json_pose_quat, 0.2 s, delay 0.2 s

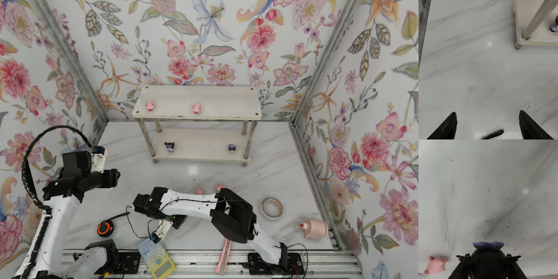R 159 65 45, 22 -18 -96, 62 79 0, 40. L 270 335 185, 63 -1 -78, -1 -100 1, 71. Camera -125 -57 876, 64 0 -77, 0 -100 0
{"right": {"position": [0.159, 0.065, 0.045], "rotation": [0.135, 0.323, 0.936, -0.049], "gripper": 0.040}, "left": {"position": [0.270, 0.335, 0.185], "rotation": [0.006, 0.943, -0.001, 0.334], "gripper": 0.071}}

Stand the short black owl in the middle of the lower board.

{"right": {"position": [0.158, 0.063, 0.061], "rotation": [0.135, 0.324, 0.935, -0.043], "gripper": 0.036}, "left": {"rotation": [0.006, 0.942, -0.001, 0.334]}}
